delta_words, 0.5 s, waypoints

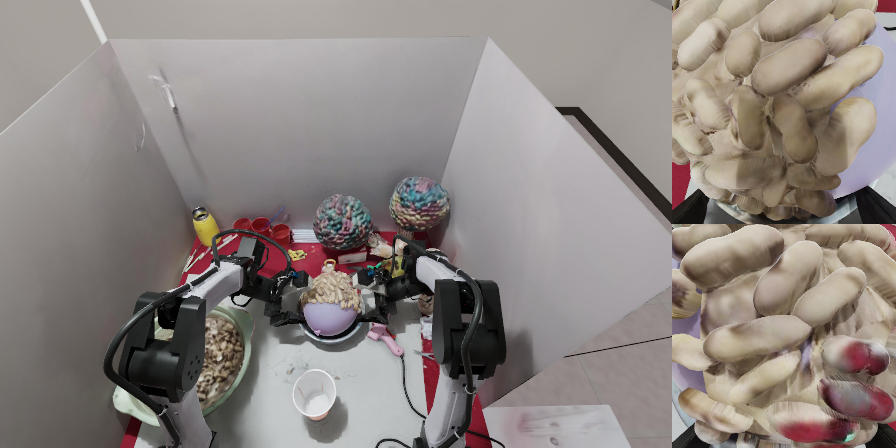R 71 788 412, -82 57 -1, -3 -3 100, 91. L -76 779 403, 77 64 2, 0 2 -100, 92. Camera 861, 1 76 65, 100 -1 0

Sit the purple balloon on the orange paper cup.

R left 9 down 6 near 10 tipnear 3 cw 1 close 10 L right 5 down 8 near 5 tipnear 2 ccw 2 close 10
